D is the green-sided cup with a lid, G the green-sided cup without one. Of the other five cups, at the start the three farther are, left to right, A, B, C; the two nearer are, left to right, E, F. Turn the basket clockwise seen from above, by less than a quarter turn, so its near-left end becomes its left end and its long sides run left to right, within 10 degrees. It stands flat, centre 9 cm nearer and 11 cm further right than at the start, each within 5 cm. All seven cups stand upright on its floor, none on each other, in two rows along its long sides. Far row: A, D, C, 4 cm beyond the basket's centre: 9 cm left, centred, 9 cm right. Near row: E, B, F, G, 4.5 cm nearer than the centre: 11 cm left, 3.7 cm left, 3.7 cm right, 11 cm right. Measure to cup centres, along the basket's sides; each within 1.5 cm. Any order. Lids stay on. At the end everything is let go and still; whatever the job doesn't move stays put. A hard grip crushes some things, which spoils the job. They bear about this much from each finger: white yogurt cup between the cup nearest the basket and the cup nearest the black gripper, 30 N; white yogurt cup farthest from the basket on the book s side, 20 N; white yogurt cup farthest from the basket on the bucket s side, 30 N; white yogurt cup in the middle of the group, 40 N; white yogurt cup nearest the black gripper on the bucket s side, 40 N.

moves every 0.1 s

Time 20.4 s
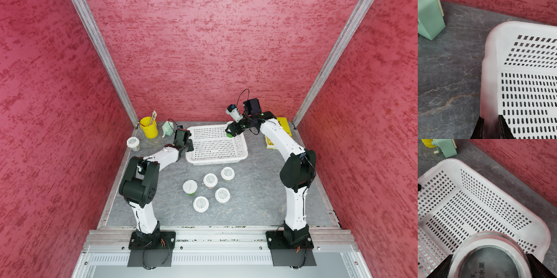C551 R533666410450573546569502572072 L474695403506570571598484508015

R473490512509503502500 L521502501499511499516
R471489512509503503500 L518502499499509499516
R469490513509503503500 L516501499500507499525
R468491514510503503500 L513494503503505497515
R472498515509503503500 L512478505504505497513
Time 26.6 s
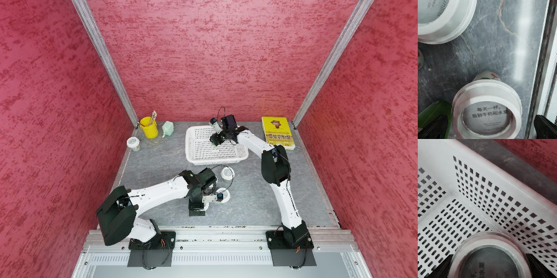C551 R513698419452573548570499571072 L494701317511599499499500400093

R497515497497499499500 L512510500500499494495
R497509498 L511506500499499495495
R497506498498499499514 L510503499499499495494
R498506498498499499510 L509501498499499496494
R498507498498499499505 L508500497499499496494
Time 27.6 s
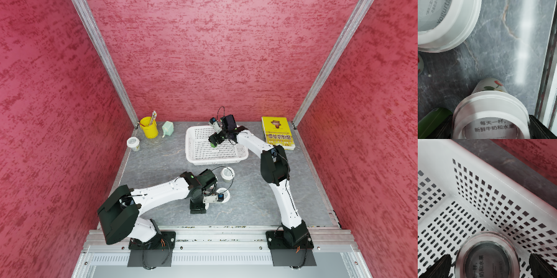C551 R513697420451572549570499571082 L495704318513599501499501400073

R500515494496499498500 L506500497498500497494
R501515494496499498500 L506500497498500497494
R501514494496500498500 L506500497498500497495
R502510495497500499500 L506500497498500497500
R502507495497500499500 L506500497498500497507
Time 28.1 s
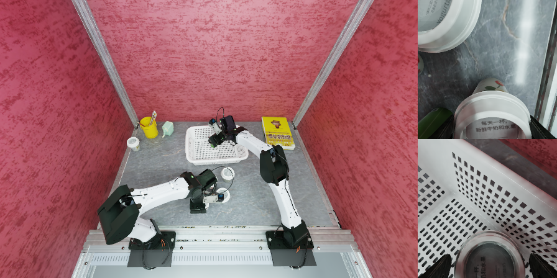C551 R512699419452573548570499571082 L495704318513599501499501400071

R502493496 L506488497498500497500
R502479496 L506476497498500497500
R504464493498502499500 L505453497498500497500
R507455490498504499500 L505434499
R518461478496511498512 L501419498
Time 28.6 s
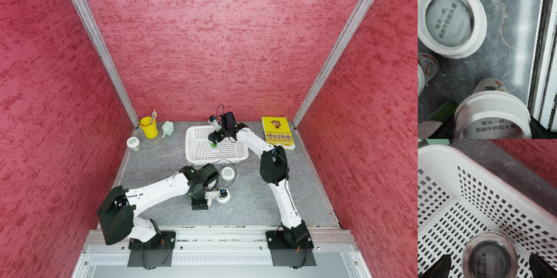C551 R512693419453575547571500570084 L499691319516599500499501400071

R526457471496517498512 L495413495
R533458465497523499507 L487424511499498501500
R535466465499526499500 L481437527499497502500
R537480466498528499500 L478468550500496503500
R537489469498529499500 L478490563501497503500
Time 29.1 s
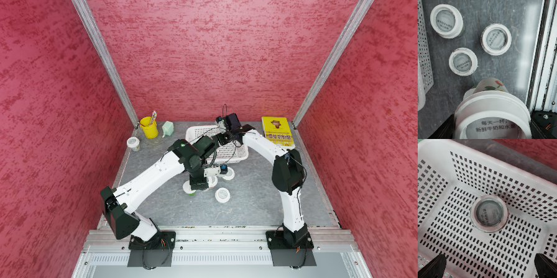C551 R522684404468579552586501551093 L497665333520598505506504400071

R536490470499530500500 L481501569503499501500
R535487470500531500500 L487501574505501499500
R531484469500531501500 L492497578508502496500
R528483469500531501500 L495495581509502495500
R527487465499531500500 L495495580510501495500
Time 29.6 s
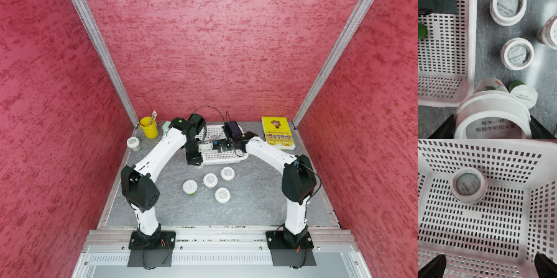C551 R530683393486581557598502521093 L491669364518598510512507401071

R526492462498531499500 L495496579510501495500
R523494460497531498500 L495505569508501496500
R521494460497532498500 L496514561505501497500
R518493459497532498500 L498527541501501498500
R515491459497533499500 L501535528499502499500
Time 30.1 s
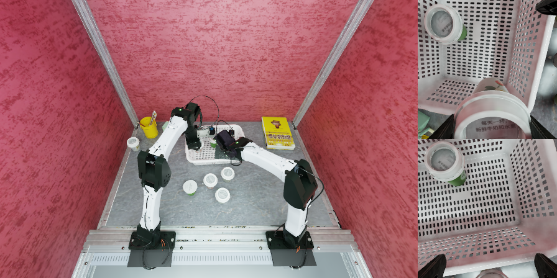C551 R531684380503584553600502492093 L489676388520597515515512402071

R511488461498533499500 L502535514497502500500
R510491461498533498500 L503533510497502500500
R511501461497532497500 L502530508
R514509460495531495500 L502526506498501499500
R516511467496527495500 L501519506
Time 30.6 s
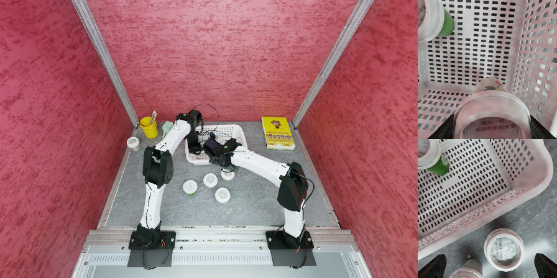C551 R527683364517587545590505458093 L489691390517598507514505401071

R517509475498523495500 L502513507
R518504485500516494500 L501507506
R518499492501510494500 L501502505
R516497496501506494500 L501500505
R515495498501504494500 L500500504
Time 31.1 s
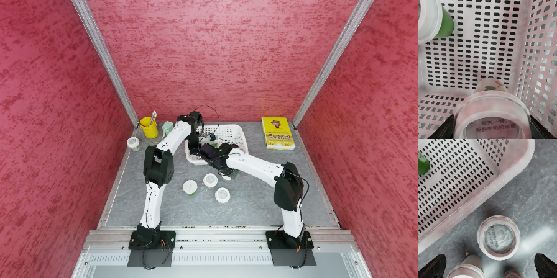C551 R527686360522588541583505445093 L489693391518598508514506401071

R515495498501503494500 L500500503
R514496498501502494500 L500500502
R514496499501502493500 L499500502
R514496499501501493500 L499500502
R514496499501501493500 L499500502
R514496499501501493500 L499500502
R514496499501501493500 L499499502
R514496499501501493500 L499500502
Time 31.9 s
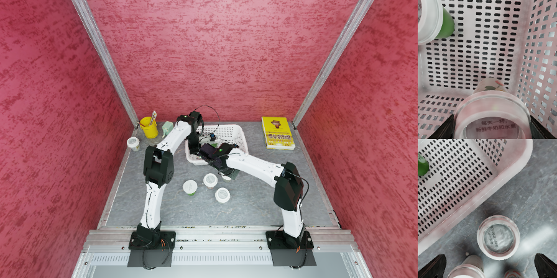C551 R527686359523588541583505444093 L490693391518598508514506401071

R514496498501501493500 L499500502
R512496498500501494500 L499500502
R509497499500501496500 L499500502
R507498499 L499500502
R505498500
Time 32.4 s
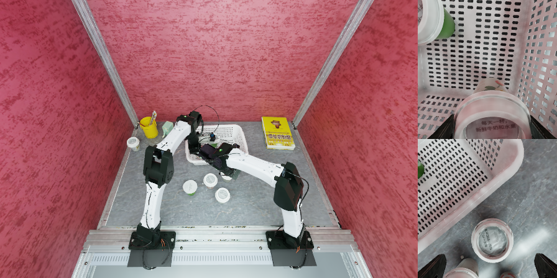C551 R529685359526587541582502444093 L489693391518598508514506401071

R505498500
R505498500
R505498500
R505498500
R504498500
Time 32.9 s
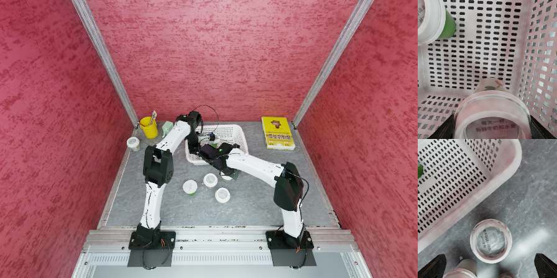C551 R530685359527587541582501443093 L489693392519598508513506401071

R503498500
R502499500
hold
hold
R502512501 L498507501498500501500
R503525502 L495513501496499502500
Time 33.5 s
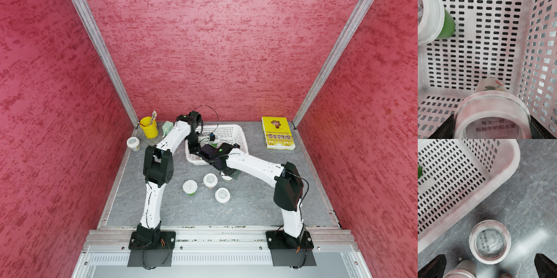C551 R530685359528587541582501443093 L489694392519598508513506401071

R504542502 L494520501494499502500
R502550502 L494521501494499502500
R498545504 L496515500496499502500
R496539506502500503500 L498509499497500501500
R496526506502500503495 L499504499
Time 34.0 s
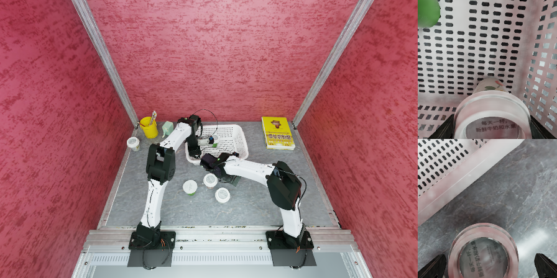C551 R532702358529587540582499443092 L488702392517599501514499401071

R497517505502500502495 L499505499
R499510504501500502494 L499505499498500501514
R501508502500500501494 L499505499498500501511
R503508501499500499494 L499504499498500501505
R504507500499500499494
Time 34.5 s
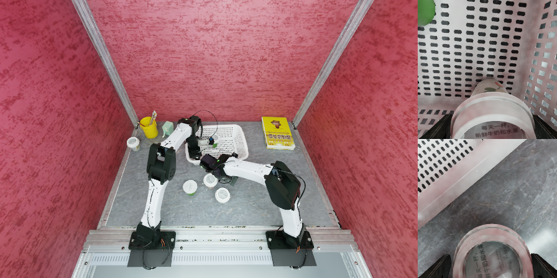C551 R530703359527587542582502443082 L488704391516599500514498401082

R504507500499500499494
R504506500499500499494
R504506500499500499494
R504506500499500499494
R504507500499500499494
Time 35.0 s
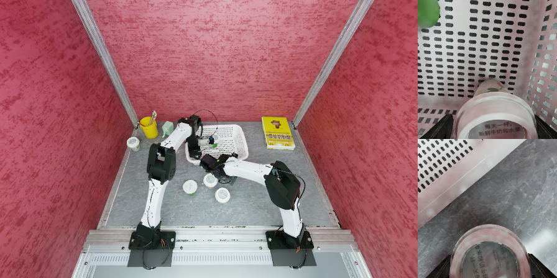C551 R530703359527586542582502443072 L488703392517599501514498401082

R504507500499500499494 L499501498
R504507500499500499495 L499501498
R504506500499500499495
R504494500499500499507 L499486500501500500500
R504482500 L499471501503500500500
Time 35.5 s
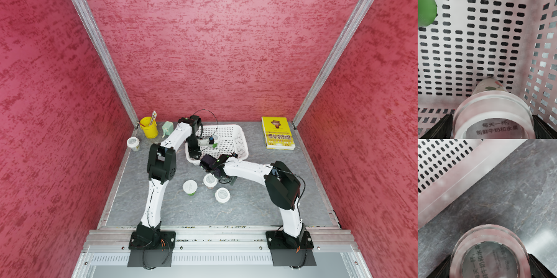C551 R530703359527586542582502443071 L488703391516599500514497401082

R504460499 L498451499504498498500
R502439500 L495437496505496497500
R501420501 L482441482504485493512
R505410498 L471447470504474489512
R511413509500495499500 L463461462505465486507
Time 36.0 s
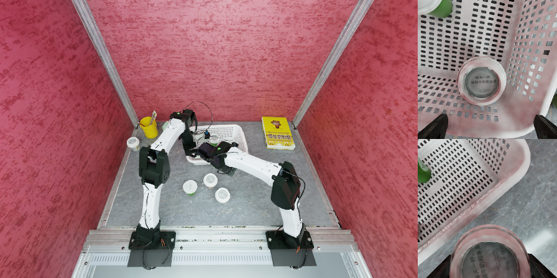C551 R527681362525586544582505443071 L481687385520598503528497404093

R517422521500490497500 L465472471509461485500
R522453544501483495500 L477483472513462483500
R522481561501478493500 L486489469515463483500
R516502573502473493500 L515488466515480485500
R505505582505469497500 L540484469515496486500
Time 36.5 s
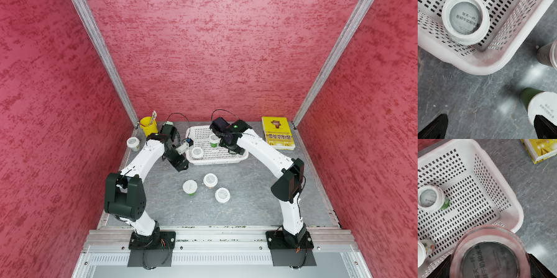C551 R538668382523585548590501457071 L472684364529594519562496422093

R494499584508467502500 L563485476513514489500
R489493584510467505500 L574491473508525492500
R485494578510469506500 L570495476505528495500
R484499572509470507500 L564499477504528496500
R483512554507475506500 L553506483504524497500
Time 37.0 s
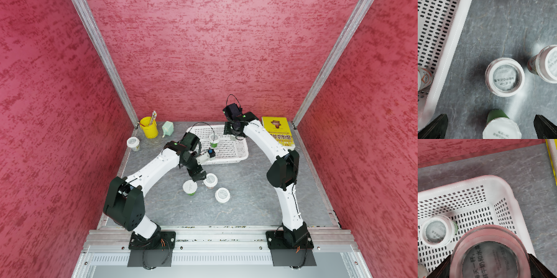C551 R541674411507583555599502485071 L498684351540591510534496406093

R482521541505480505500 L543511487505520497500
R481523526503485504500 L530512494505514496500
R481524518503489504500 L522513498505510496500
R483522512502493504500 L514509500504506497500
R486517511503495504500 L509505501504503497500
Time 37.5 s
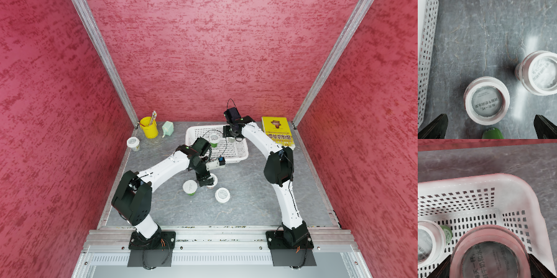C551 R540688416502585552600500496071 L506690348542591505519497402093

R486509512504496505500 L507500502504502497500
R487504511504496505500 L506499501503501497500
R487498510504496506500 L505499500503501497500
R488496509504496506500 L505499500503501497500
R489494508504496505500 L505499500503501497500
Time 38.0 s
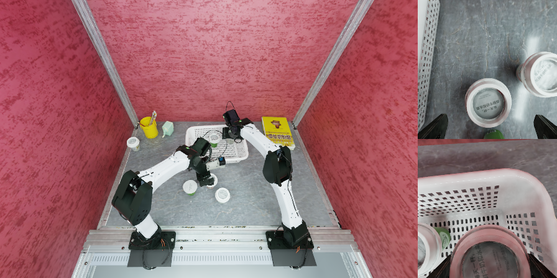C551 R539692417502585552600500496071 L507690348542591505518497402093

R489494508504496505500 L505498500503501498500
R490493508504497505500 L505498500503501498500
R490493508504497505500 L505498500503501498500
R490493508504497505500 L505498500503501498500
R490493508504497505500 L504498500503501498500
R490493508504497505500 L504498500503501498500
R490493508504497505500 L503498500502501498500
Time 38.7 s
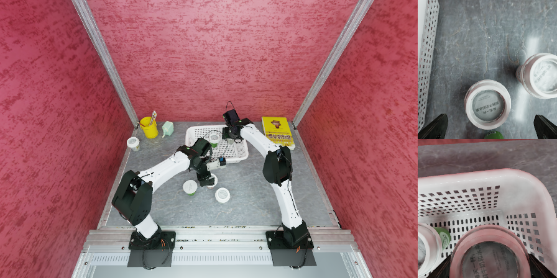C551 R539692418501585552600501497071 L507690348542590506518498402093

R490493508504497505500 L503498501502501498500
R491494506504497504500 L503498501502501498500
R494495504503498503500 L503498501502501498500
R497496502 L503498501
R498494501 L503498500
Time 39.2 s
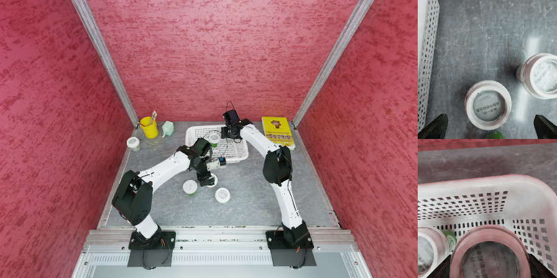C551 R537692419498584554600504499071 L508690348543590506518498402093

R498494501 L502498500
R498494501 L501498499
R499494501 L501498499
R499494501 L501498499
R499494501 L501498499
R499494501 L501498499
R499494501 L501498499
R499494501 L501498499
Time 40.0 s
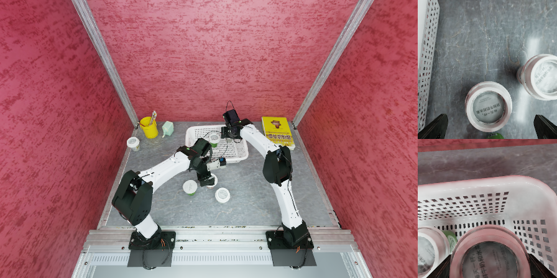C551 R537692419497584554600504499071 L508690349543590506517498402093

R499494501 L501497499
R499494501 L501497500
R499502499499500500500 L501507499
R499510498498500499500 L501517499
R500520498496500498500 L501528499
R500530497494500497500 L503533501
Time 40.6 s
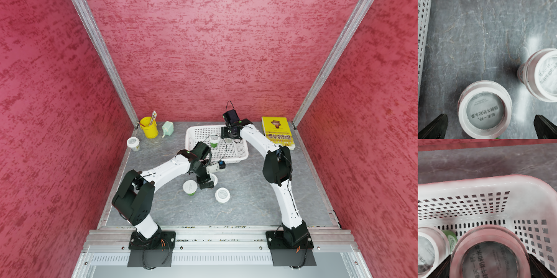C551 R537693419497584554600504499071 L507696347543590505517498401093

R500534496493500497500 L505530504
R500532496494500497500 L505527505
R500521497496500498500 L505516506502499498495
R500513497497500498500 L504509506502499498495
R500511497498500499514 L504505505502499499494
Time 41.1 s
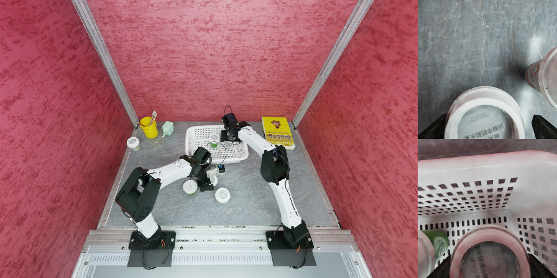C551 R537700419499587550600502499074 L508704348544590507517499401088

R500510498498500499510 L502504503501499499494
R500510497498500499505 L501504501500499500494
R501512495497500498500 L500505500499499501494
R502512495496500498500 L500504500499499501494
R502512494496500498500 L500504500499499501494
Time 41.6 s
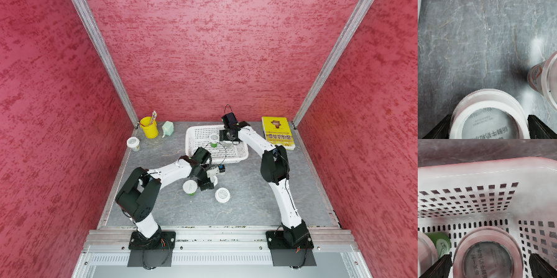C551 R537699420498586551600503499082 L508704348545589508517500401077

R502512494496500498500 L500504500499499501494
R502512494496500498500 L500504500499499501494
R502512494496500498500 L500504500499499501494
R502512494496500498500 L500504500499499501494
R502512494496500498500 L500504500499499501495
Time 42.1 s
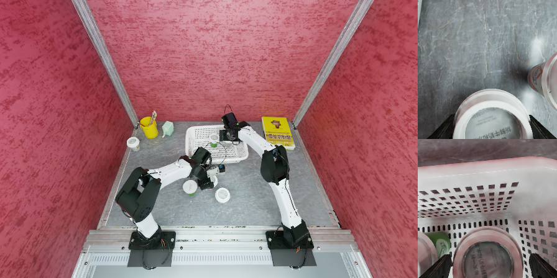C551 R537700419498586551600502499082 L508704348545589508517500401072

R502512494496500498500 L499504500499500501495
R501496495499500499500 L499492499499500501507
R501478497502500501500 L499480499
R500452499508500503500 L499458499
R500429500512500505500 L500437501
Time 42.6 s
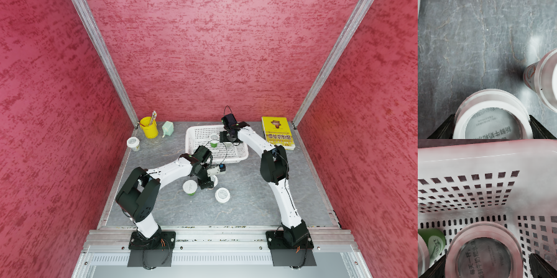C551 R537700418499587549600501499082 L509700348543590506516498401072

R508414487512496505512 L500417502
R517409473510493504512 L497407499
R528432453503489501507 L493414511502501500500
R536458442498486498500 L489427524502502502500
R540481434494483497500 L488459544503505503500
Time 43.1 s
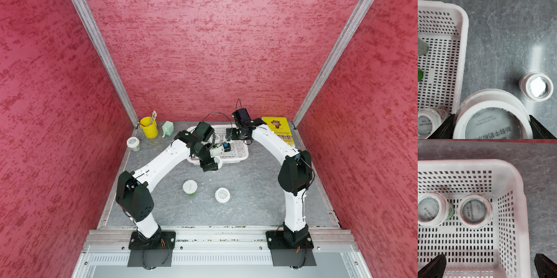C551 R547679402494586551600502509093 L512667358547587512516506401072

R537490433494480498500 L486490560503506505500
R524488431497474500500 L486509564503508505500
R513484429500469502500 L490508564506510503500
R494482431502463503500 L494508556507511501500
R481484434502459503500 L497511549506510500500
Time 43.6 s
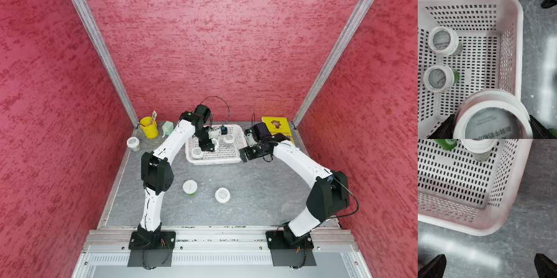C551 R557679373483591538592501540093 L509673386543589514510511401072

R467487439501457502500 L498523530502508500500
R459493438499455500500 L498532517498506501500
R453495440498455500500 L498533506496505501500
R454495442498456499500 L499529505497503499500
R454494443498457499500 L499525505498502499500
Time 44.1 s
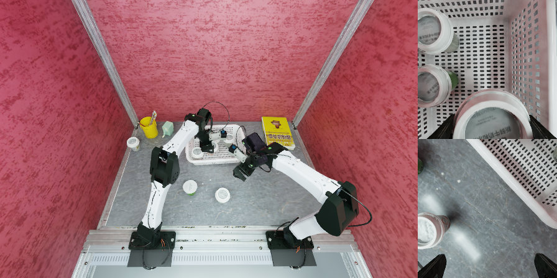C551 R541679351468592521557501582093 L509689391539592507504506400072

R454493443498457499500 L499520505
R457496448499460499500 L499513507500501498500
R458501454499463499500 L499508506
R467512463499470499500 L499502506501501497500
R474519470499476500500 L498497505501501497500
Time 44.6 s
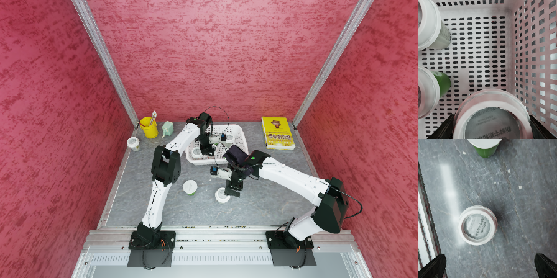C551 R525683333468595503513502599093 L510695392539592505503504400072

R482518481500483502500 L498495504501501497500
R487517486500488503500 L497495503
R490509492500492503500 L498495503
R492501494500495504500 L498495503
R493497495500497504500 L497495503
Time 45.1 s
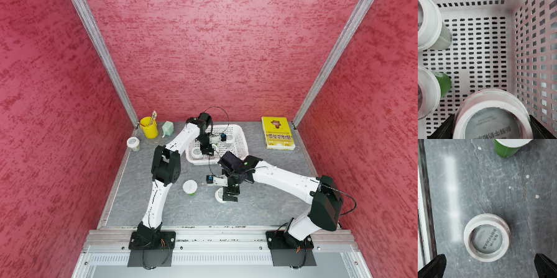C551 R522689330469595499502501600093 L510695392539592505503504400072

R495497495499498504500 L497495503
R496497494499498503500 L497495502
R496497493499498503500 L497495503
R497497493499498503500 L497495503
R497497493499498503500 L497495502
R497497494499498502500 L497495502
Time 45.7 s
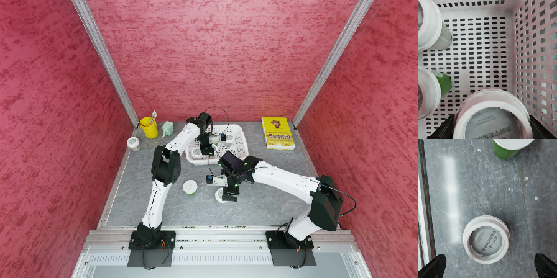C551 R521689330468595500502501600093 L510695392539592505503504400072

R497496494499498503500 L497495502
R497496494499498503500 L497495502
R497496494499498503500 L497495502
R497496494499498503500 L498495502
R497496494499498503500 L499495501
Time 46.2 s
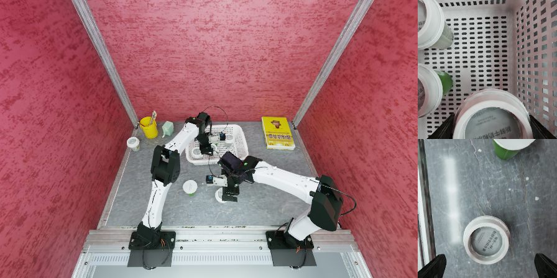C551 R521689330468595499501501600093 L509695393540591505503504400072

R497496494499498502500 L500496500
R498495496 L500496500
R499495497 L500496500
R499495499 L500496501
R500495499 L500496500
R500495499 L500496501
R500495499 L500496501
R500495499 L500496501
R500495499 L500496501
R500496499 L500496500
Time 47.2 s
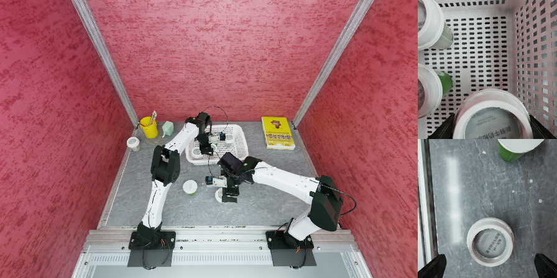C551 R521689329467594498500502600093 L509695393540591505503504400072

R500496499 L500496500
R500497500 L500496500
R500498500 L500496500
R500498500 L500495501
R501508501 L500500502
R501519502 L499505504499500500500
R501532503 L499512504498499501500
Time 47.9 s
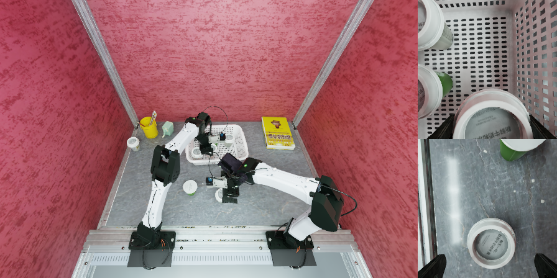C551 R521690328467594498499502600093 L509695393541591505503504400072

R500539504 L498518503497499502500
R497536506 L499517502497499502500
R495532507 L499513502498500501500
R495522507501501502495 L499508502
R495515506501501502495 L499506502499500501500
